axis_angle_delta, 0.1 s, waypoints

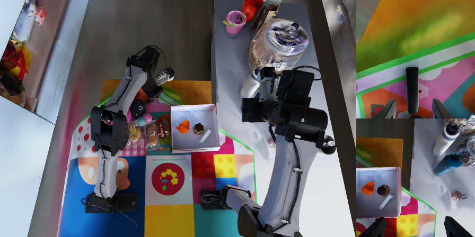R 281 -277 303, 49 0 -87, 0 -100 0, 71. L 455 60 57, 6 -12 -99, -82 -57 2, 44. Camera 43 -26 889, 33 -2 -94, -2 -100 1

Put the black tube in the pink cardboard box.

right position: -0.1 0.1 -0.1; rotation: 0.64 -0.16 0.75 0.4
left position: 0.4 0.1 -2.1; rotation: -0.14 -0.99 0.04 1.1; gripper: 4.4
